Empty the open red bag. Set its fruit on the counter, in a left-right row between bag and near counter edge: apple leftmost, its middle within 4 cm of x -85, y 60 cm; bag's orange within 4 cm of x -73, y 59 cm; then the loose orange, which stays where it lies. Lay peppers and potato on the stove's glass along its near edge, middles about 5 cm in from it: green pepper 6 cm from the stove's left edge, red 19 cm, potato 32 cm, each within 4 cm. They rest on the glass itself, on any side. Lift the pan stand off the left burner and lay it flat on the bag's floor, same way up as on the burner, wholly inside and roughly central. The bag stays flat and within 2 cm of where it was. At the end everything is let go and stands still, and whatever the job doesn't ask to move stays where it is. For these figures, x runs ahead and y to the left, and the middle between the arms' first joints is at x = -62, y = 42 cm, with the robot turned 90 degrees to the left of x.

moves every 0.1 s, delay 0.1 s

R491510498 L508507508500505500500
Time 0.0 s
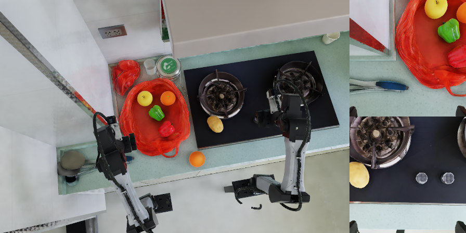C573 R594766333492589545598500519093 L443764305491587548598500519093

R482519496501499500500 L516513516500510500500
R468532493503498501500 L527524529499517500500
R460535493507499501500 L534529540500522501500
R454540495510501501500 L538535551500526501500
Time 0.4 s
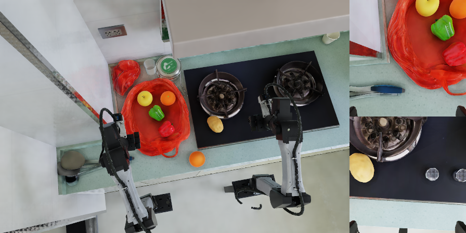C573 R586776330489591541597501524093 L448769310496588547600500509093

R451542499512502502500 L540537557501529500500
R450545503512504503500 L539538562502531500500
R450544507513505504500 L538538564503532500500
R453540511514506504500 L536538565503533500500
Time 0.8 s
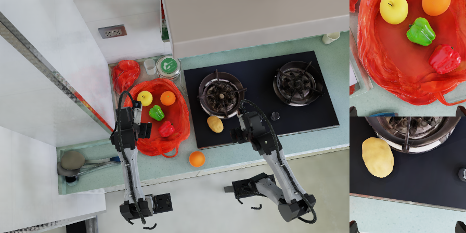C573 R569795322487590541595499532093 L460783326509590542598500480093

R456537513514506505500 L535536567504534499500
R465528519513507506500 L533532569505535499500
R472524521511507506500 L533531568506536498500
R483509520510506505500 L533531560504534498500
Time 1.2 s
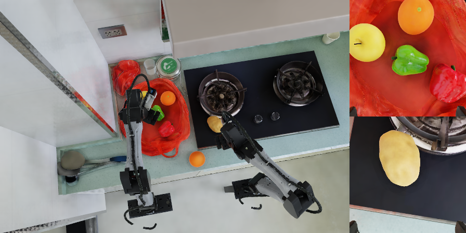C573 R556812321486587547595498532093 L469800350523591535585499447093

R490499516509505504500 L532532551503532498500
R494493512507504503500 L528529535501528498500
R497494509505503502500 L525526521499524498500
R499496506504502501500 L518516505498516497500
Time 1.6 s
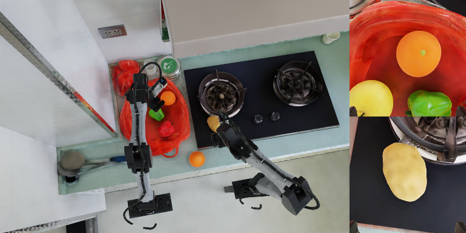C573 R554813324485585551596499530093 L475810366530590531569502428093

R499497505503502501500 L512507497498510497500
R500498503 L509501493498506497500
R500499502 L507500494498504497500
L507500494497503497500
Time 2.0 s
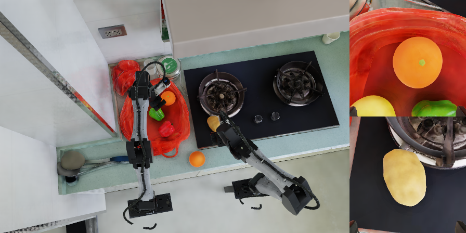C573 R553812325485583553596499528093 L477813368533590529562502422093

L507500494497503497500
L506500495498502497500
L504501497498501498500
L503503498
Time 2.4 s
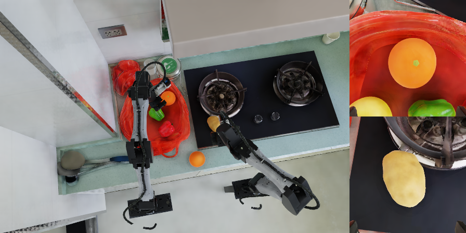C573 R553812326485583554596499527093 L478812367535590527561500421093

L502503499
L501502500
hold
hold
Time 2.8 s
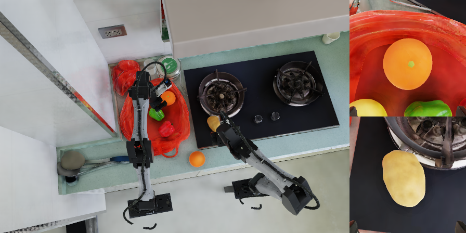C573 R553812326485583554596499527093 L479813367536590525560498420093

L499499501
L499499501
L499499501
L499499501
L499499501
L499499501
hold
R497505507 L505506504
R494510516 L511514508
R491517525 L517523511
R488518532 L520531512
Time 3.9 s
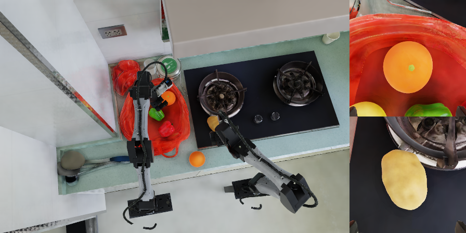C573 R553815327487584552596498527093 L481814368536590526560499420093

R486520532503499503500 L516536511
R485521530504498504500 L511540509
R486522526504498504500 L506542508
R490526521504498503500 L504542508
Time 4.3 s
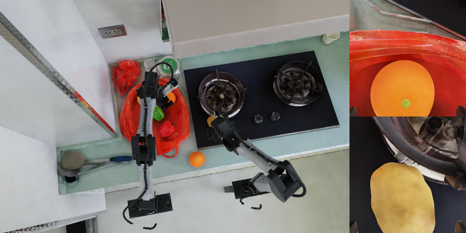C573 R550825334488585551596497526093 L487823370538589525559497419093

R493521516503498503500 L503535508
R494515513503498503500 L502528507
R494504512503498504495 L500518505501499502495
R494500509503498503495 L499513502501499502495
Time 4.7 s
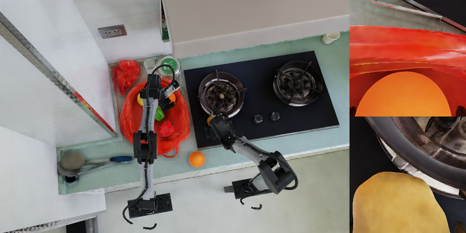C573 R549833337488585552596497527092 L489832372538589525560497420092

R496499506502499502492 L498511500500499502492
R498501504501499501492 L498511499499499502495
R498502503500499501492 L498509499499499502492
R499503502500499501492 L498509499499499502492
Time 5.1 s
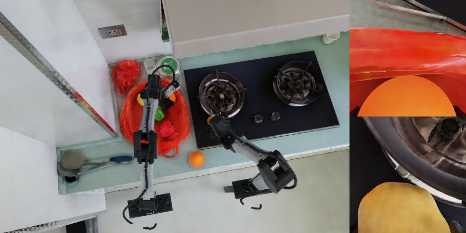C573 R548832339486583554596499527080 L489833373538589526560498420082

R499502502500499501492 L498509499499499502492
R500501502500499501492 L498510498499499502492
R500500501500499500492 L498509498499500502492
R500500501500500500492 L498508497499500502492
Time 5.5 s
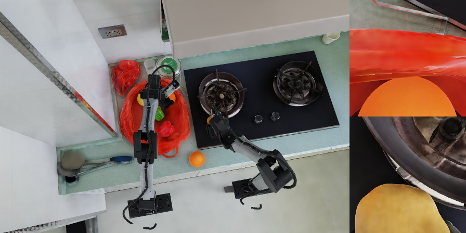C573 R548833339485583554596499528069 L489833373537589527560499420073

R500491500500500500492 L498494497499500502492
R500481500500500500492 L498480497499500502492
R503466500500500500492 L498457496498500501495
R506452500500500500495 L499436498499500501506
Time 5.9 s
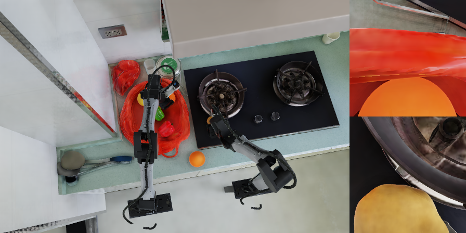C573 R548832339486584553596499528065 L488832373536590526560499420071

R513448501502500501495 L501424483
R521455499501500501506 L502426462
R519474495 L504449433496500499500
R511486494 L507454422
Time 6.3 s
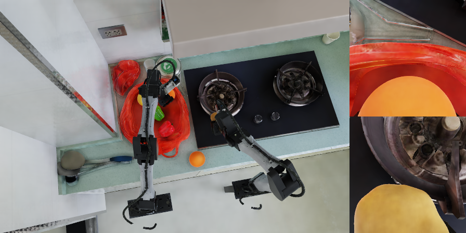C573 R552819340485582555596500526065 L488817369535591525560499420071

R501490496 L507458430504500498500
R498489499 L507460450509500498500
R497487501 L505467480511500497500
R497487502503499501500 L503475495509499498500
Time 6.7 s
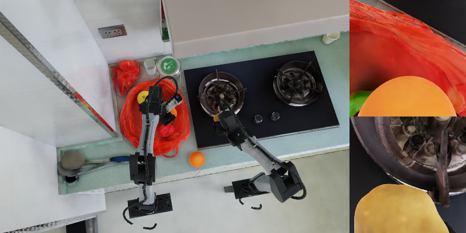C573 R555820339487585552596499527065 L491811344534592519560494420071

R497487503503499502500 L502479506508499498500
R498490502 L501480505507500498500
R498494501 L501481503506500498500
L501481502505500498500
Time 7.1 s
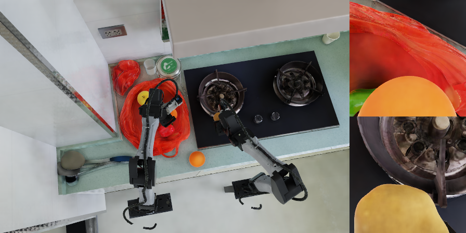C573 R554817339485583553596500528065 L491810344534591522560496420071

L501481501505500498500
L501483501504500498500
L501488501503500498500
L502495501
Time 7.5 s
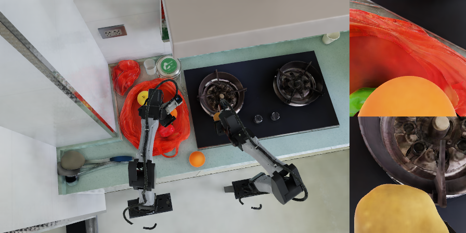C573 R554816339485583553596500528065 L491806344535590525560499420071

L502499501
L502499501
L501500501
L501500501
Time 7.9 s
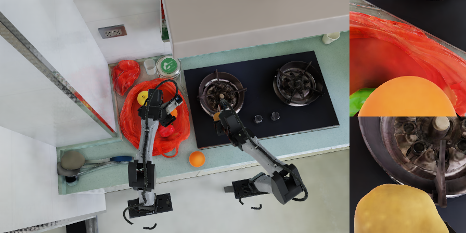C573 R554816339485583553596500528065 L492805344535590526560499420071

hold
hold
hold
R512492498500499500500 L502504485500499500500
R524483496500497500500 L503507468500497500500
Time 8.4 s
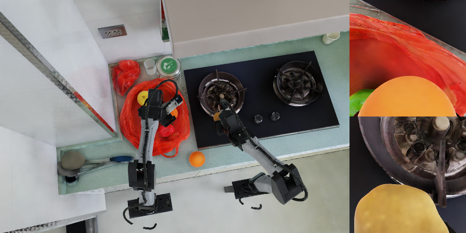C573 R554816339485583553596500528065 L492805344536590526560499420071

R547482491500494500500 L504513443499494500500
R564488486500492499500 L505513431500491501500
R573503479498488498500 L505515427502489501500
R573519473495484497500 L503517429502486502500
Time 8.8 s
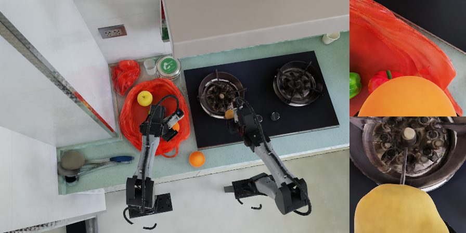C573 R571808340484580558596500527065 L495808324536590526563496423071

R563535473494480498500 L502520429502485503500
R553543474495478499500 L501521430501483503500
R529551479496477501500 L499530434501483503500
R511554486498478502500 L496538439500481503500
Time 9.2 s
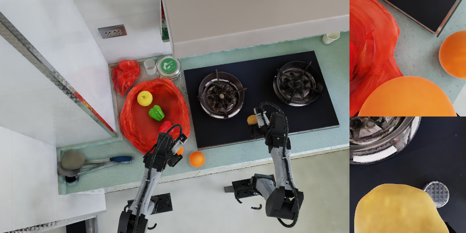C573 R597816335483583553594499533065 L499813298534589531570498428071

R496546493500482502500 L493549461499481504500
R493535498503487502500 L491555481499481504500
R495521502504493502500 L490547500501484504500
R496516502503496502500 L492537508503488503500
